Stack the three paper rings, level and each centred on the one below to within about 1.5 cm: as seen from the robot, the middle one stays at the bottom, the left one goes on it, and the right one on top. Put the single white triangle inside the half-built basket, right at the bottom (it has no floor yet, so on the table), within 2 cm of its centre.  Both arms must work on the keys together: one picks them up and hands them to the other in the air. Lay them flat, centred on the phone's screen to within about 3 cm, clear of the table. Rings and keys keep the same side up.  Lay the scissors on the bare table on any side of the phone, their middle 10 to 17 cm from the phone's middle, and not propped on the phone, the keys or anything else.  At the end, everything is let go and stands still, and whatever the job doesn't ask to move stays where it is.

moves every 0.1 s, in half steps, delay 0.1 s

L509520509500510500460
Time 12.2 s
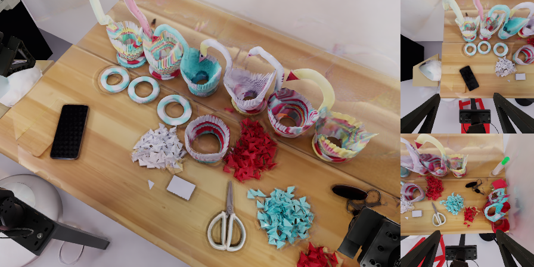C566 R567615260523589540587500450092 L409616345520590539588501453093

L516540521500518500460
L527558529498530501475
L532566531498538501493
L533562529497538499500
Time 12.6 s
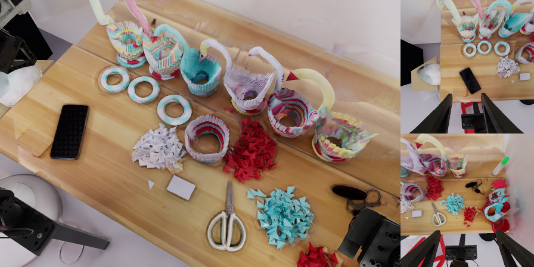C566 R567615260523589540587500450092 L411625350522590537584502445048

L535564528497540499500
L536564530499542498500
L534562526498538496500
L534564526498540496500
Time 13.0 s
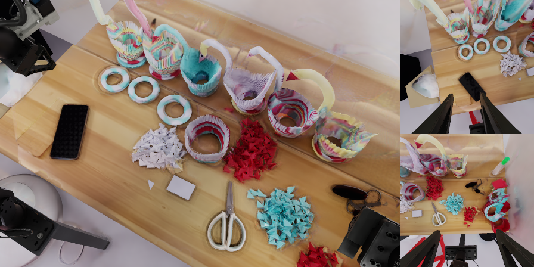C566 R567615260523589540587500450092 L416636355527591531573502432048

L536564530498542496500
L535560528498540496500
L535564528498540496500
L538564529500542496500
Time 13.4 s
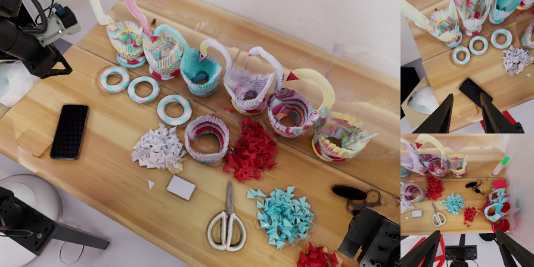C566 R567615260523589540587500450092 L420647361532591525560501420048

L536560525500540496500
L536564525498542496500
L540564528498544496500
L540558528500540496500
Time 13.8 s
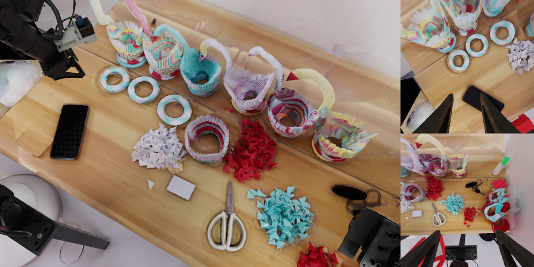C566 R567615260523589540587500450092 L424657365535592518547500412048

L539552532504540494500
L538538535507538492500
L539532532509536491500
L538524529507532490500
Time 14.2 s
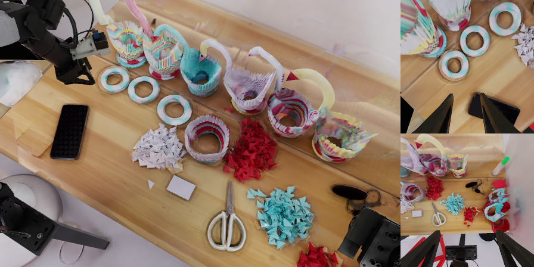C566 R567615260523589540587500450092 L426671369536593509531497405048

L533508522507524490500
L529504520508518489500
L526502517509512491500
L524506513505510491500
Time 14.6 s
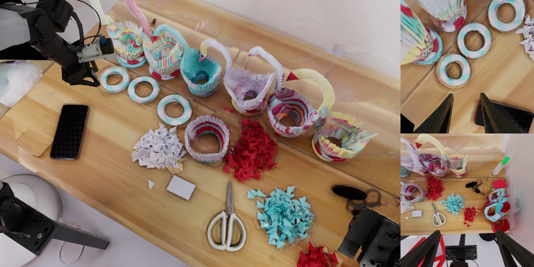C566 R567615260523589540587500450092 L428674372538592508524499403048

L522514505501508493500
L521518503501508493500
L521516501501506493500
L518520496497506495500
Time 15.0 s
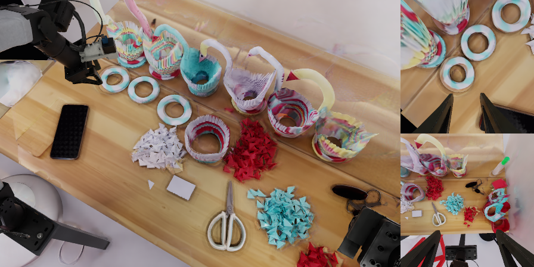C566 R567615260523589540587500450092 L429676374538592510523501403048

L516520492496506495500
L516516492497506495500
L517510494497506495500
L517506494497506495500
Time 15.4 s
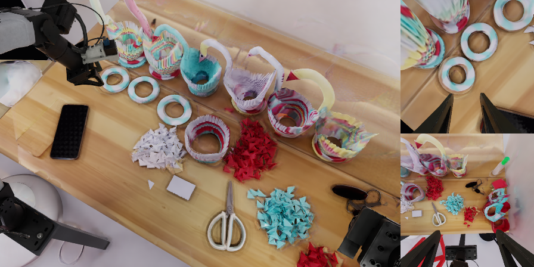C566 R567615260523589540587500450092 L429678374538592509523501403048

L517504494497506495500
L515504495497506495500
L515504495497506495500
L514502496499504494500
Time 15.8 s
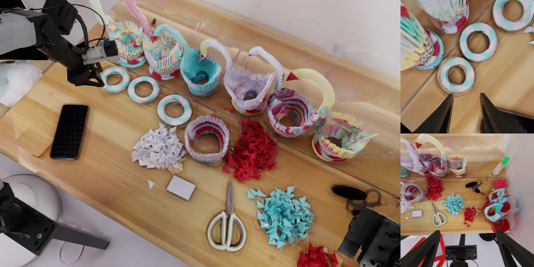C566 R567615260523589540587500450092 L430678373539592508522499402048

L510498498
L506498499
hold
hold
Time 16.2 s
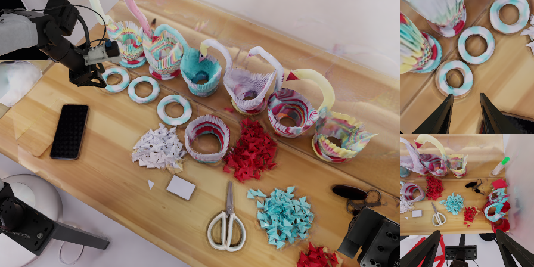C566 R567615260523589540587500450092 L431678373541591508521499402047

hold
hold
hold
hold
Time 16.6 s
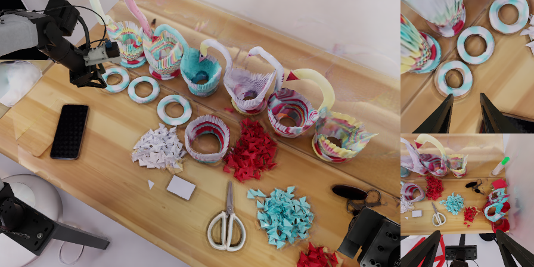C566 R567615260523589540587500450092 L431679373541591507521499402047

hold
L504504500
L511512499
L518524496
L519534493
L512532492495498503500
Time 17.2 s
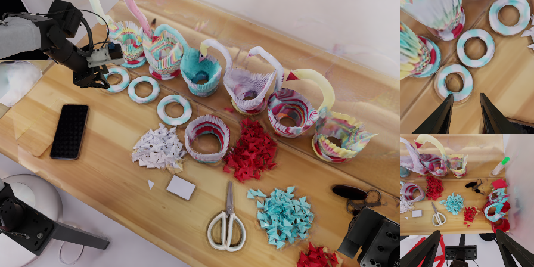C566 R567615260523589540587500450092 L434680373542590510518502402047

L506536493493496503500
L504534498495494503500
L503534501495494503500
L502532499493494503500
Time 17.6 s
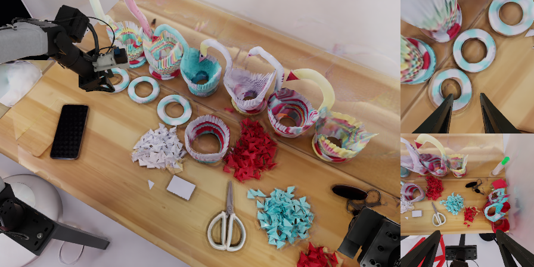C566 R567615260523589540587500450092 L436684372542590509518501402047

L500526500495494503500
L498524501495494504500
L498524501497494504500
L497528504495494504500
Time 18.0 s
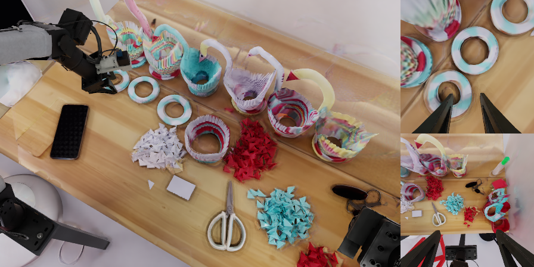C566 R567615260523589540587500450092 L437686373542590508518501402047

L496526500495494504500
L494520501495494504500
L495512503497494504500
L494512501497496504500
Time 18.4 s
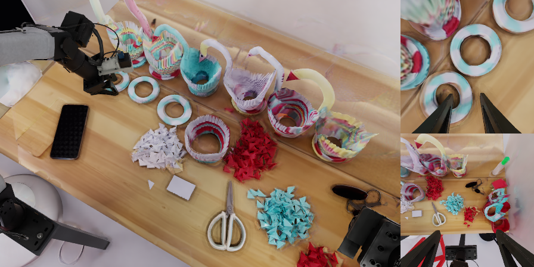C566 R567615260523589540587500450092 L437688373542590508518500402047

L494512501497496504500
L494512501495496504500
L494510501497496504500
L495506503
L497500504
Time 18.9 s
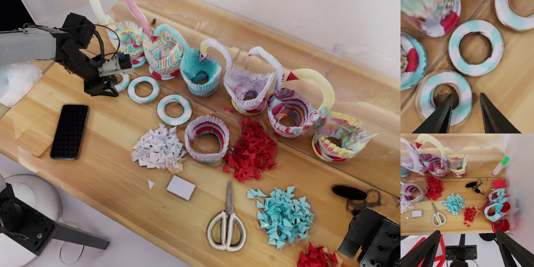C566 R567615260523589540587500450092 L437690373541591507519499402047

hold
hold
hold
L501498502500500500495
L501498502500500500495
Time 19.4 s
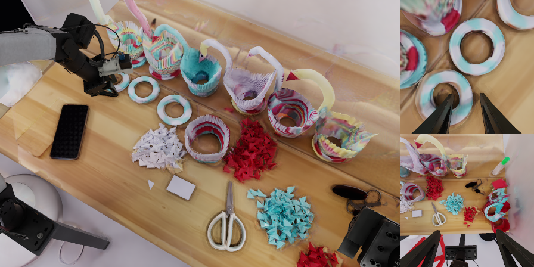C566 R567615260523589540587500450092 L436690373541591507520499402045

L501500502500500500494
L501500502500500500494
L501500502500500500494
L501500502500500500494
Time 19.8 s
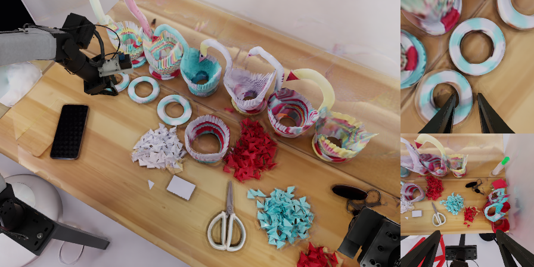C566 R567615260523589540587500450092 L436690373541591507520499402038

L502498504500500500494
L500498504500500500494
L502496504502500499494
L502496504502500499494
